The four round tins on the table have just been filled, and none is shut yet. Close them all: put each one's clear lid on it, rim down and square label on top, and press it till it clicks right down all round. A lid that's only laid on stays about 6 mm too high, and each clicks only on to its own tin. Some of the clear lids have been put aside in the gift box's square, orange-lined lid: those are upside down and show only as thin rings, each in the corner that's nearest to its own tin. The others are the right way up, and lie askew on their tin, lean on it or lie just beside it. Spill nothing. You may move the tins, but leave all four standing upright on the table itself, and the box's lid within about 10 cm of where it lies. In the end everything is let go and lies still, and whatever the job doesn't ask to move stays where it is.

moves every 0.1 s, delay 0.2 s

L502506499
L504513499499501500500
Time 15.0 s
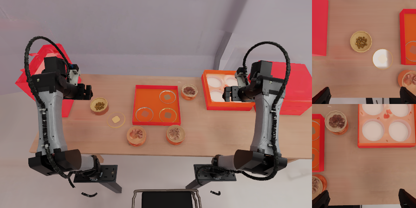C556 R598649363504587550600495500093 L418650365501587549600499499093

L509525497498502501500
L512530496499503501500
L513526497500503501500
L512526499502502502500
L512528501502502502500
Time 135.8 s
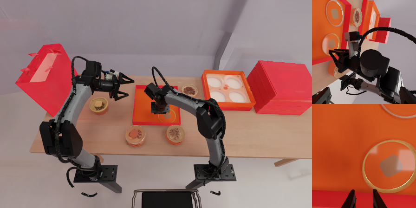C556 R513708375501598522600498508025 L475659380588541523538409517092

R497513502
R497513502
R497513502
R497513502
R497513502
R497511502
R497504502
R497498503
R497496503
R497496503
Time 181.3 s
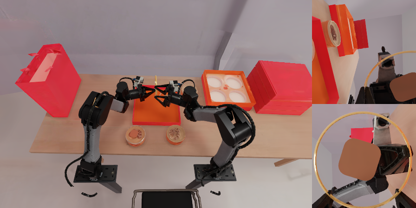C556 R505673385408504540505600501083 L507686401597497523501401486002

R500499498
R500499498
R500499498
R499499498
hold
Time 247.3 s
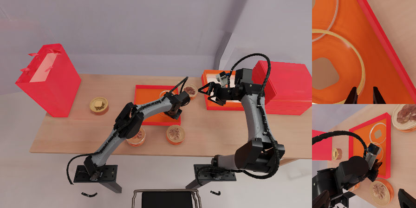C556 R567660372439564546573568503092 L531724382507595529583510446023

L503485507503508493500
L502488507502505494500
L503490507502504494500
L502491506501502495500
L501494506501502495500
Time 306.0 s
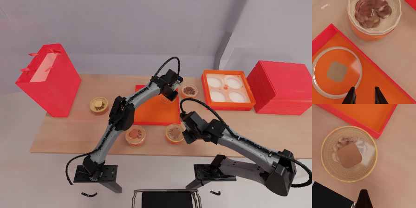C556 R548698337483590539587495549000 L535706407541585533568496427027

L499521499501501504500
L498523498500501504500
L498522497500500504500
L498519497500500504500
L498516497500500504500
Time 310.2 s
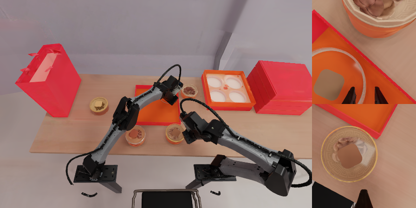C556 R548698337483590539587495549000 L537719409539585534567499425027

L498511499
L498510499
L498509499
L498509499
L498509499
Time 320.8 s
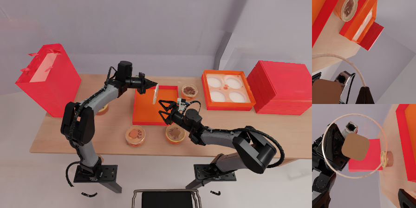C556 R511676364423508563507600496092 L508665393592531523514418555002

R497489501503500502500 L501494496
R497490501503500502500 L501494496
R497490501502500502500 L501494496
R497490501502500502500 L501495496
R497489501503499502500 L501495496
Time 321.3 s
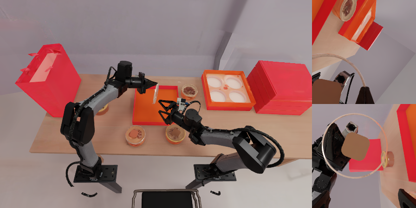C556 R511676364423508564507600496092 L508665393593530523513418555002

R497490501502499502500 L501497498
R497489500502499502500
R497490501502499502500
R497490501502499502500
R497490501502499502500
R497490501502500502500
R497490501502500502500
R498492500
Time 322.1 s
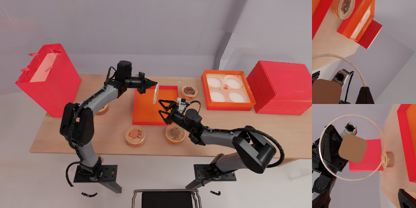C556 R511675364423507564507600497092 L508664392593529522513417555002

R498493499
R498494499
R492493502
R487493504
R482493506
R482494507501499501500
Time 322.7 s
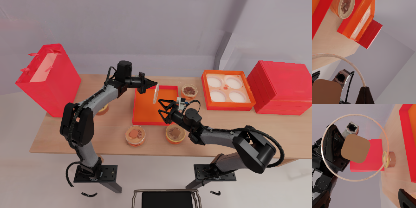C556 R510674364423507564506600497092 L509664392593529522513417555002

R488494505
R490493506
R491494506
R491494505
R495495506
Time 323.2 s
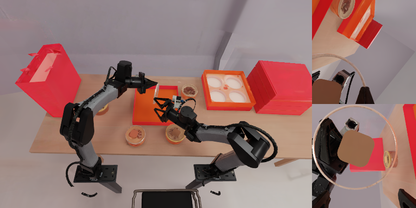C556 R504674366422507563507600497092 L509664392593529522513417555002

R497494507
R498495506
R499494508
R500494508
R501494508
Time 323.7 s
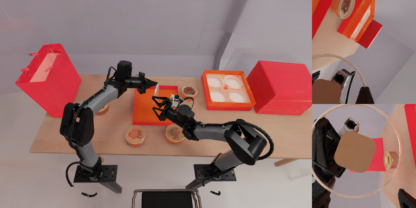C556 R502674368422507563507600497092 L509664392593529522513417555002

R501495506
R500496504
R499495503
R500495503
R500494503
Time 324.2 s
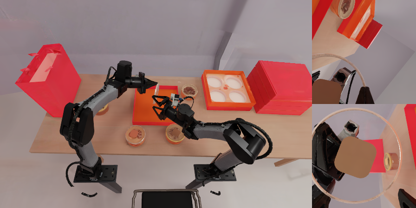C556 R503674369423507563507600497092 L509664392593529522513417555002

R500494502
R500494502
R500494502
R500494502
R500494502
R500494502
R500496502
R499498501
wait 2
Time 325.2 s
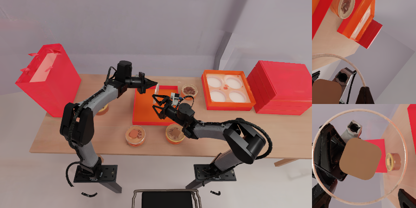C556 R503673370422505563505600498092 L509664392593529522513417555002

R499499502500499501500
R498497504500498503500
R498498503500498503500
R499498502
R499498499
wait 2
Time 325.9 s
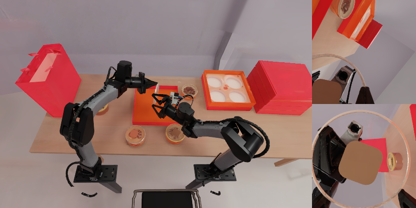C556 R502672371421504562503600498092 L509664392593529522513417555002

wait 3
R500500500500500500495
R500500500500500500495
R500500500500500500495
R500500500500500500495
R500500500500500500495
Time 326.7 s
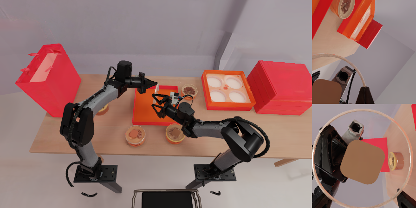C556 R502672371421503561503600498087 L509664392593529522513417555002

R500500500500500500495
R501501500499500500495
R501500500499500500495
R501501501500500500495
R501501501500501500508
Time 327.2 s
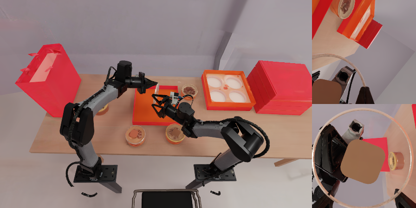C556 R502672370421503561502600498081 L509663392593529522513417555002

hold
hold
hold
hold
hold
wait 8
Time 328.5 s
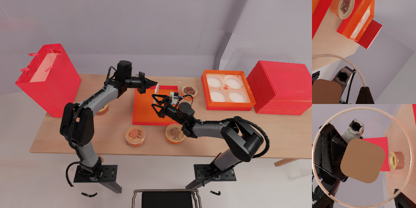C556 R502672370421503561502600498081 L509663392593529522513417555002

hold
hold
hold
hold
R500501500499500499506
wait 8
R501501500500500499504
hold
hold
hold
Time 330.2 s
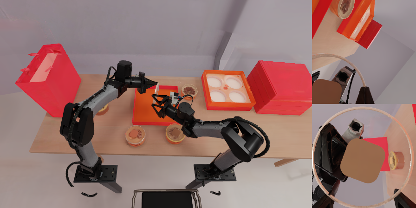C556 R502672370421503561502600498080 L509663392593529522513417555002

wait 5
R500501500
R500501499
R500500499
R500500498
R499500498
R499500498
R499499497
R499499497
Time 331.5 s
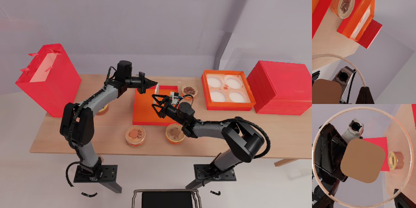C556 R502672370421504561503600498080 L509663392593529522513417555002

R499499497
R499500498
R499499498
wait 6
R500500499
R500499498
R500500498
R500500498
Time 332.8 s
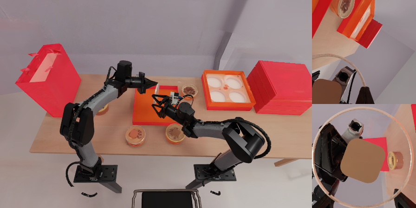C556 R502672370421504561503600498080 L509663392593529522513417555002

R500500497
R499500497
R499499497
R499500497
R499500497
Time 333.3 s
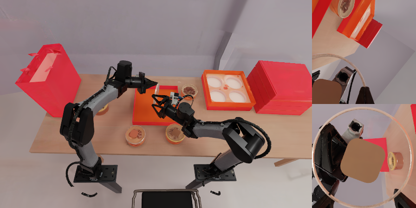C556 R502672370422504562503600498080 L509663392593529521513417555002

R499500497
R499499497
R499499497
R499500497
R499500497
R500500497
R500499497
R499500497
R499499497
R499500497
R499500497
R499500497
R499500497
R499500497
R499499497
R499499497
R499499497
R499499498
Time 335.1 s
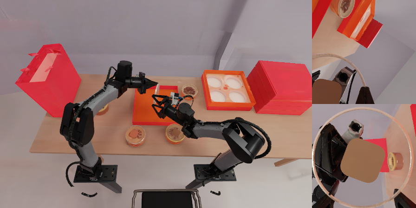C556 R502672370422504562503600498080 L509663391593529521513417555002

R499499498
R498499498
R499499498
R499499498
R498499498
R498499498
R499499498
R499499498
R498499498
R498499498
R498498498
R497498498
R497497498
R497497498
R497497498
R497497498
R497497498
R497497498
R497498499
R497498498
R497498499
R498498499
R498498499
R498498499
R498498499
R498498499
R498498499
R498498499
R498498499
R498498499
R498498499
R498498499
R498498499
R498498499
R498498499
R498498500
R498498500
R498498500
R498498500
R498498500
R498498500
R499498499
R499498499
R499499499
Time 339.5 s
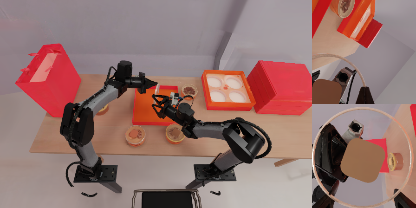C556 R502672370422504563503600498080 L509663391593529521513417555002

R500499499
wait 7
L500500500500500500526
L500500499500500500526
L500500499500501500516
R502499502 L500500498
R502500502 L500500498
R502500502 L500500497
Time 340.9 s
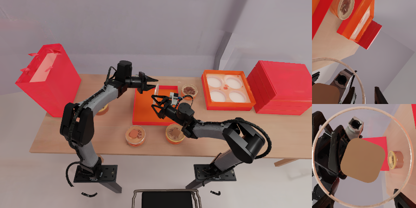C556 R501672369421504561503600498080 L509663392593529523513417554027

R507500501 L497500498
R511501500 L494500499
R523502496 L486499501
R535505495499503500500 L478499503
R543510501498503494500 L467498505
R543514509497503489500 L462497505500503500500
R539523516495502481500 L474496499500504500500
R535535519492500475500 L488496494500506500500
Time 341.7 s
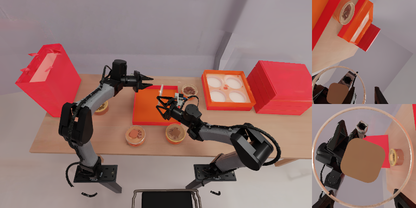C556 R509669367419502559502600501080 L500664396592530525512417555027

R532540522490499471500 L499496489500506499500
R532537522491498470500 L503495489500506499500
R532536520491497469500 L502497491500505499500
R534540519491497468500 L502497491499505499500
R535544519490497468500 L502497491499505499500
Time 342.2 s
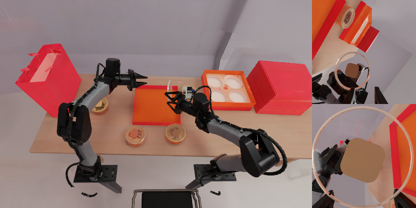C556 R523673376422525558531595500080 L494664397592530525512417554027

R537548518488498467500 L502497492499504499500
R538548516488498467500 L502496492500504499500
R540544515489498467500 L502496493500504499500
R542543515489499467500 L502497493500504499500
R544543516489500466500 L502496493500504499500
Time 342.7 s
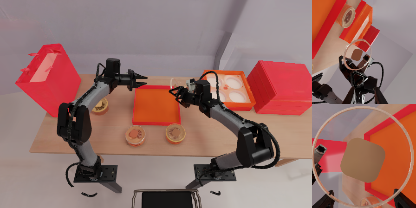C556 R532679385431549553558581500080 L495664397592530525512417555027

R546543515490500466500 L502496493500504499500
R547542514490500466500 L502497493500504499500
R549541514490500466500 L502496493500504499500
R550539514490500466500 L502497493500504499500
R551538514490501465500 L502496493500504499500
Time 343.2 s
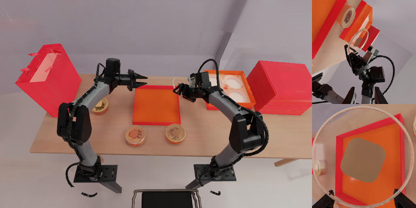C556 R542687394449571548582557502080 L495664397592530525512417555027

R552538513489501465500 L502496493500504499500
R552537512489501465500 L502496493500504499500
R553536511489501465500 L502496493500504499500
R545529503490502473500 L502496493500504499500
R543528502491502475500 L501497493500503499500
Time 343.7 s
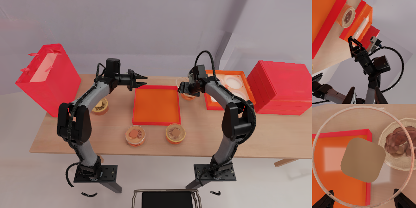C556 R553695405477587545597523505080 L495664397592530524512417555027

R540526501491502477500 L501497495
R539525505492503478500 L501498496
R533527502492504483500 L500498497
R529527497493504487500 L500498497
R525525495493505490500 L500499497
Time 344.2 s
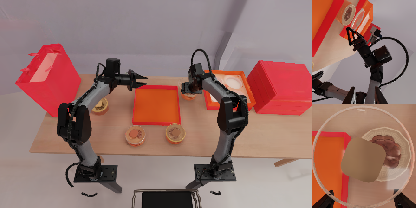C556 R559700410494590542600503508080 L495663396593529523513417554027

R523524496494505491500 L500498498
R522526496494505492500 L500499498
R522527495494505492500 L500498498
R521528495494505493500 L500498498
R521527493493505493500 L500498498
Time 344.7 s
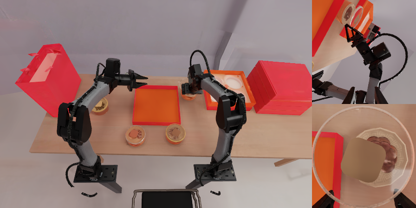C556 R561703411497590543600500508080 L495663396593529522513417554027

R521526492493505493500 L500498498
R521523491493505493500 L500499498
R521521490493505493500 L500498498
R521521490493505493500 L500498498
R521521489492505494500 L500498498
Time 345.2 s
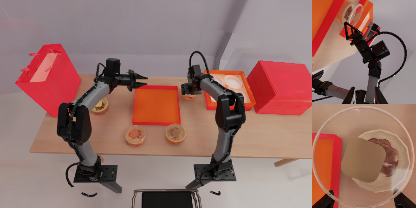C556 R561705412497590543600499509080 L495663396593529522513417555027

R521521489492505494500 L500498498
R521521489492505494500 L500498498
R520521489492505494500 L500498498
R520521489492505494500 L500498498
R519521489492505494500 L500498498
R519521489492505494500 L500499499
R519521489492505494500
R519521489492505494500
R519521489492505494500
R518519489493505494500
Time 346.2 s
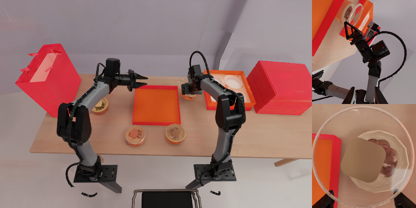C556 R561705412498590543600498508080 L495663395593529522513417554027

R513513490494504496500
R507506494497502498504
R503502497499501499504
R502502497
R500500500500500500504 L500500500
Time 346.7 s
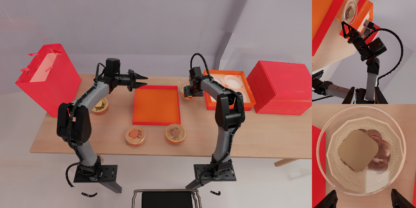C556 R565709410503592538600494505071 L495663395593529522513417554027

R500500500
R500499501500500500504
hold
hold
hold
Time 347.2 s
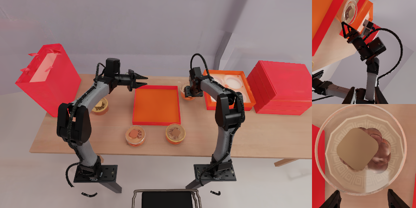C556 R565710410503592538600494505063 L495663395593529522513417554027

hold
hold
hold
R500498501
R500498501
R500498501
R500498501
R500498501
R500498501
R500498501
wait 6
R500493497
R499486494
R497475497501501500504
R496463501502502501500
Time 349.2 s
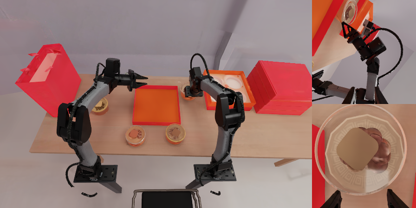C556 R566710409504593537600494506062 L495663395593529522513417554027

R492465511506509503504
R489476516508515505504
R488491518508522506500
R483499522508524507504
R480504528509526507500
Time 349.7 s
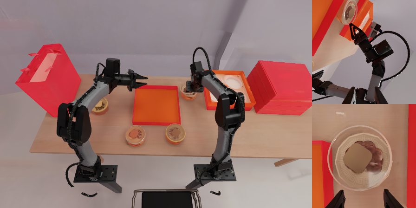C556 R565700414505591542600497494052 L495663395593529522513417554027

R481507530510527508504
R483506531511528508504
R484503531512529508504
R484502532512529508504
R484502531512529508504
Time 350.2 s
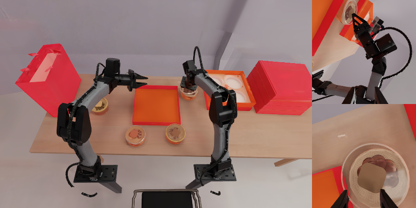C556 R559703422511588547595505468043 L495663395593529522513417554027

R484504529512528508504
R486506527511528507504
R489510520509523505504
R491513514507519504504
R495518504503513502504
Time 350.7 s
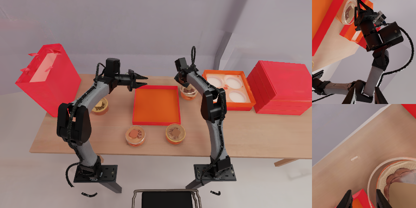C556 R552705436519582554577522440031 L495663395593529522513417554027

R497520502503509501504
R498519500502505500504
R498520499502503500504
R499518496501502499504
R501513494501502499504
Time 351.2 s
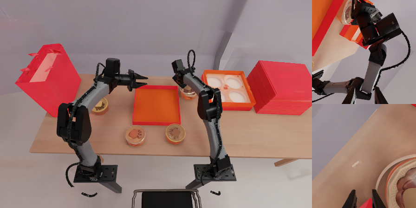C556 R552710437522581554570525433022 L495663395593529522513417554027

R503507493501502499504
R505501492502502499504
R506496491502502499504
R506489491503501500504
R503483495505501500504
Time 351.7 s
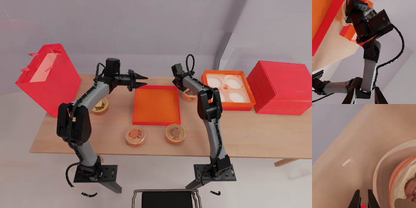C556 R553718434523583551570522432010 L495663395593529522513417554027

R504481496505501500504
R505482496505501500504
R505484496504501500504
R504485497504501500504
R504485500504501500504
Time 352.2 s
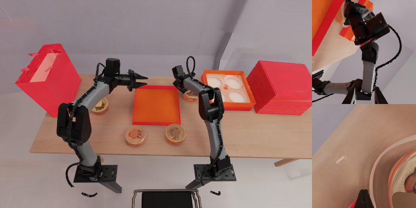C556 R553717432523582552570523432001 L495663395593529522513417554027

R503486500503501500500
R503486499503501500500
R503486499503501500500
R503486499503501500500
R503486499503501500500
R503486499503501500500
R502487499503501500500
